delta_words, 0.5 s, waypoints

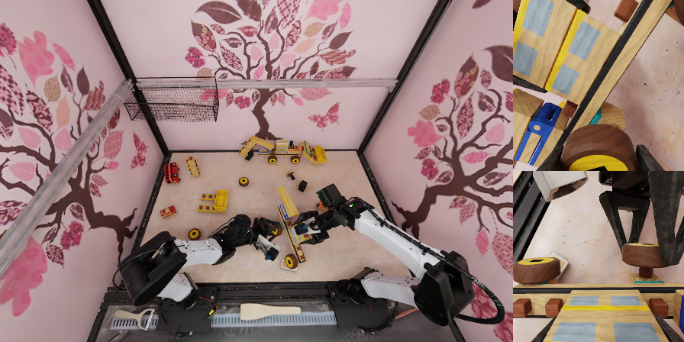R 160 740 308, -65 76 -4, -32 -22 92, 63. L 72 771 335, 86 37 36, -22 90 -39, 51. Camera 887, 0 77 63, 100 0 0

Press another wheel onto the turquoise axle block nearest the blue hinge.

R right 0 tipaway 0 close 14 L left 1 down 4 away 3 tipaway 1 ccw 1 tipleft 1 close 13
